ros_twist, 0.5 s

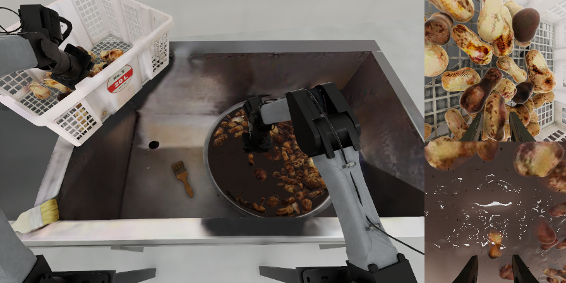R 428 -179 -231, -1 -1 -100, 1 -100 1, 38. L 553 353 55, 57 6 -82, 72 -51 47, 30. Camera 56 -4 552, 47 -2 -88, -2 -100 1

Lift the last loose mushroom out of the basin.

right_twist: {linear: {x: -0.010, y: 0.001, z: -0.078}, angular: {x: 0.01, y: 0.01, z: -0.04}}
right_gripper: {position: 0.033}
left_twist: {linear: {x: 0.000, y: 0.000, z: 0.026}, angular: {x: 0.00, y: -0.04, z: 0.00}}
left_gripper: {position: 0.044}
